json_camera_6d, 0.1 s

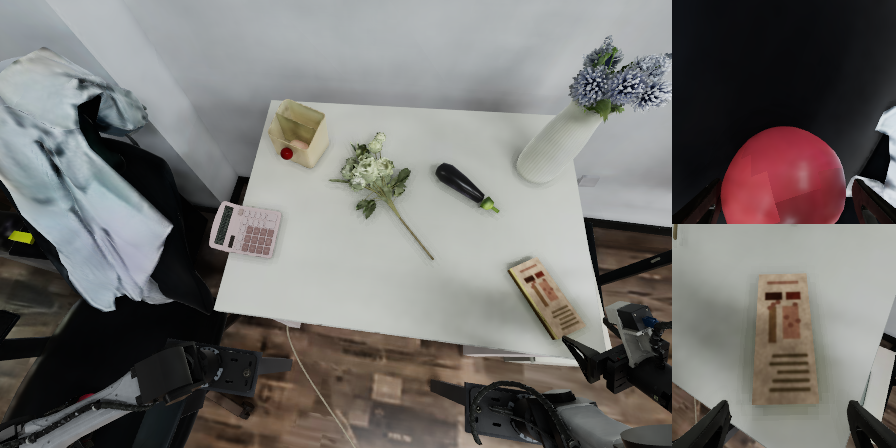R 463 200 588, -21 -33 92, 93 -36 9, 84. L -694 522 887, -14 -16 98, -36 -91 -20, 92. Camera 716, -7 -39 -92
{"right": {"position": [0.463, 0.200, 0.588], "rotation": [-0.299, -0.875, -0.381, 0.930, -0.356, 0.089], "gripper": 0.084}, "left": {"position": [-0.694, 0.522, 0.887], "rotation": [-0.923, 0.378, -0.069, -0.359, -0.912, -0.197], "gripper": 0.092}}

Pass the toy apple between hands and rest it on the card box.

{"right": {"position": [0.462, 0.201, 0.585], "rotation": [-0.309, -0.874, -0.376, 0.923, -0.370, 0.102], "gripper": 0.085}, "left": {"position": [-0.695, 0.525, 0.896], "rotation": [-0.920, 0.383, -0.079, -0.362, -0.911, -0.200], "gripper": 0.088}}
